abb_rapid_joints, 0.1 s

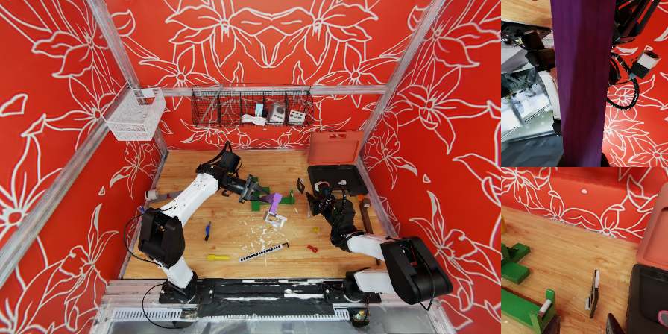R joints 14 77 16 49 -9 -8, 351 -198 137, 91 36 -20, 38 -92 10, 34. L joints -24 95 81 -50 73 -90, 251 10 260, -29 -92 -26, 82 -38 43, 22. Camera -138 59 881, 65 1 -76, 0 -100 -1
T_ROB_R: MoveAbsJ [13.6,76.7,15.9,48.6,-8.8,-7.8], vmax, fine, tool0;
T_ROB_R: g_MoveTo 33.6;
T_ROB_L: MoveAbsJ [-24.1,95.4,80.8,-49.8,72.9,-89.8], vmax, fine, tool0;
T_ROB_L: g_MoveTo 21.8;

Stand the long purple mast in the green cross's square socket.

T_ROB_R: MoveAbsJ [18.1,72.7,16.0,56.1,-20.5,-10.2], vmax, fine, tool0;
T_ROB_R: g_MoveTo 32.5;
T_ROB_L: MoveAbsJ [-24.1,95.4,80.8,-49.9,72.8,-89.8], vmax, fine, tool0;
T_ROB_L: g_MoveTo 0.0;
